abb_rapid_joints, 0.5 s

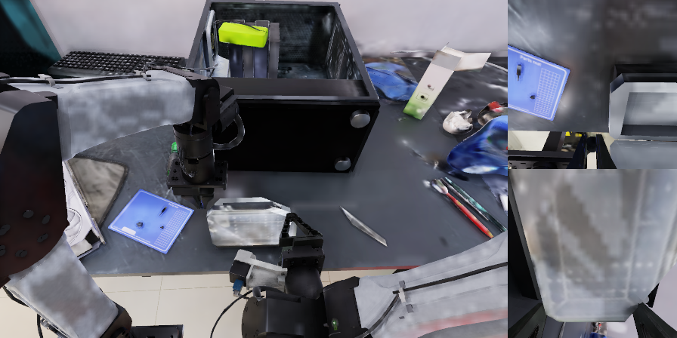R joints 88 72 13 -6 75 -25, 170 -69 85, 97 7 -24, 24 0 97, 80. L joints -28 98 71 -70 1 -28, 240 98 86, -11 4 -99, -1 -100 -4, 10. Camera -67 10 564, 63 -3 -77, -3 -100 1
T_ROB_R: MoveAbsJ [87.5,72.0,13.4,-5.9,74.6,-25.1], vmax, fine, tool0;
T_ROB_R: g_MoveTo 79.7;
T_ROB_L: MoveAbsJ [-28.4,97.6,71.4,-70.4,0.9,-27.7], vmax, fine, tool0;
T_ROB_L: g_MoveTo 9.9;

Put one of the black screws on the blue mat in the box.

T_ROB_R: g_MoveTo 69.9;
T_ROB_L: MoveAbsJ [-37.3,107.1,82.8,-72.2,4.1,-36.1], vmax, fine, tool0;
T_ROB_L: g_MoveTo 5.2;
